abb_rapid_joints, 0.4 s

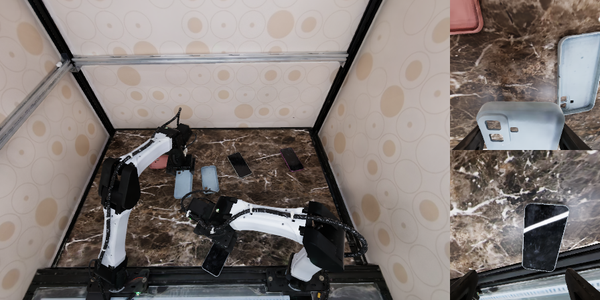R joints 67 91 64 -56 0 94, 117 -26 101, 5 13 -99, -44 -89 -14, 94. L joints -23 128 111 -71 4 -25, 400 116 88, 1 -8 -100, 1 -100 8, 74. Camera -133 -62 885, 64 0 -77, -1 -100 0
T_ROB_R: MoveAbsJ [67.0,90.7,64.4,-56.0,-0.1,93.8], vmax, fine, tool0;
T_ROB_R: g_MoveTo 93.6;
T_ROB_L: MoveAbsJ [-22.9,127.6,110.7,-70.9,4.1,-24.5], vmax, fine, tool0;
T_ROB_L: g_MoveTo 74.0;

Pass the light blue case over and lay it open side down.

T_ROB_R: MoveAbsJ [68.1,95.1,64.6,-60.2,0.2,96.5], vmax, fine, tool0;
T_ROB_R: g_MoveTo 94.1;
T_ROB_L: MoveAbsJ [-23.6,131.1,112.6,-74.3,0.9,-25.0], vmax, fine, tool0;
T_ROB_L: g_MoveTo 61.9;
